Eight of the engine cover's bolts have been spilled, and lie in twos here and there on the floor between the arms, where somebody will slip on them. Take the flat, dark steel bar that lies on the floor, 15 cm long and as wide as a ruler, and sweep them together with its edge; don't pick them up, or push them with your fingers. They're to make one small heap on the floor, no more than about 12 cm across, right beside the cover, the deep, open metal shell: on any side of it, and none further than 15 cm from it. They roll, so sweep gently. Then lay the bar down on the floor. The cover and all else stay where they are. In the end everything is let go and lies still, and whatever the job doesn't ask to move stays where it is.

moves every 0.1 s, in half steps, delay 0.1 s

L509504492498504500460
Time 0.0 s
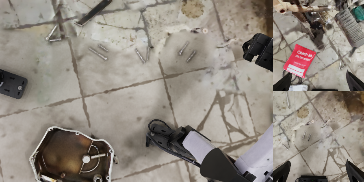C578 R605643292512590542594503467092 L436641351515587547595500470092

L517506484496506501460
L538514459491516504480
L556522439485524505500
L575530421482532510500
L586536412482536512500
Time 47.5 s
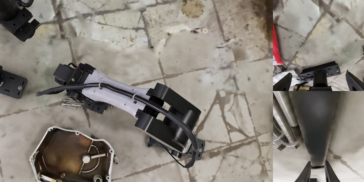C578 R512717264529595488539499592022 L449681314501600501577500437091

R482494473497502505490
R489494486499506504490
R492494491499506504490
R496488501499506506490
R500480508499504506490
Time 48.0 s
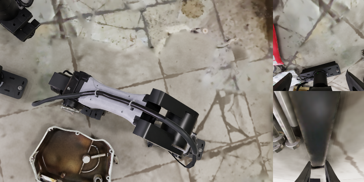C578 R510717261529595489537499593022 L449681314501600501577500437091

R510472537499504506490
R518468564500502508490
R526480584499502506490
R523490589501498506490
R510502567503496505490
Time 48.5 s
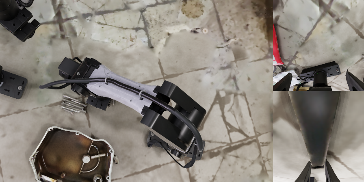C578 R515715269527595487541501591022 L449681314501600501577500437091

R499512543502494502490
R495512524
R493510516
R491506514
R489504515
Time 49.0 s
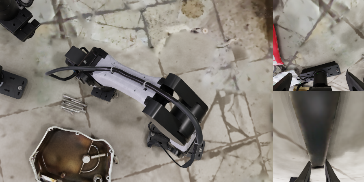C578 R517716274527595488538501592022 L449681314501600501577500437091

R491504514
R492502512
R495500507
R497500505
hold
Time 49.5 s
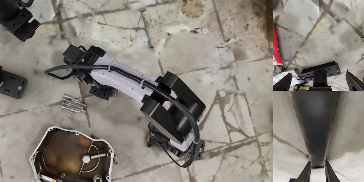C578 R516717275527596488538501593022 L449681314501600501577500437091

hold
hold
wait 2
R500498500500502500540
R500498500500502500540
R502488500500500500540
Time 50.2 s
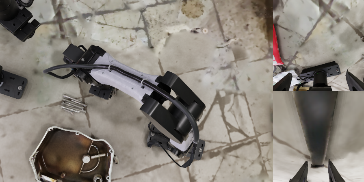C578 R515717276526596488538501592046 L449681314501600501577500437091

R502478498500500500533
R507444496500500500526
R515414493500500502510
R519394494503500505500
R521384493506500509500
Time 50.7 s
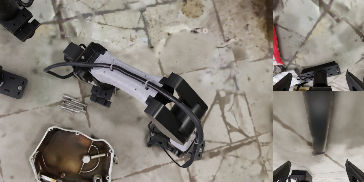C578 R518710274530594486539502592091 L449681314501600501577500437091

R519408494506500509500
R515436495506500507500
R509464496503498505500
R507476496
R503480497
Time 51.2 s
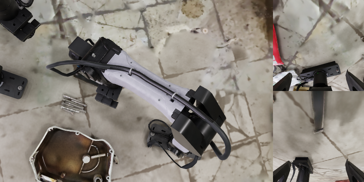C578 R521697274527595487539501592091 L449681314501600501577500437091

R503480497
R503480497
R503480497
R502484498
R502492500
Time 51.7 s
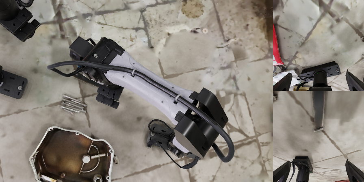C578 R521695273526596488539501592091 L449681314501600501577500437091

hold
hold
hold
hold
hold
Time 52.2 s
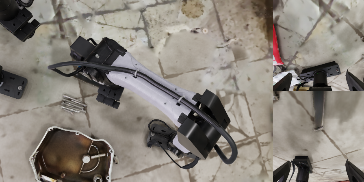C578 R521694273526596488538501592091 L449681314501600501577500437091

hold
hold
hold
hold
hold
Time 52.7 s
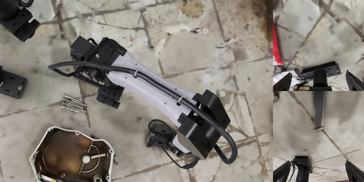C578 R521694273526596488538501592091 L449681314501600501577500437091

hold
hold
hold
hold
hold
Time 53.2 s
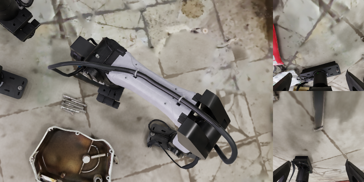C578 R521694273526596488538501592091 L449681314501600501577500437091

done
